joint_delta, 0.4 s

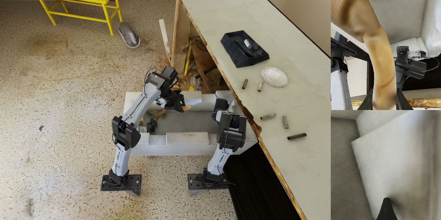R joints -14 109 55 -10 40 -18, 350 -425 211, 17 -70 -69, -16 -71 68, 0. L joints -33 120 130 -84 36 -107, 311 -95 438, -14 -62 -77, 94 -34 10, 30. Camera -149 -1 1181, 52 -1 -86, -1 -100 0

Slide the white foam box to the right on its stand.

R554388432499472389500 L500500500500500500481
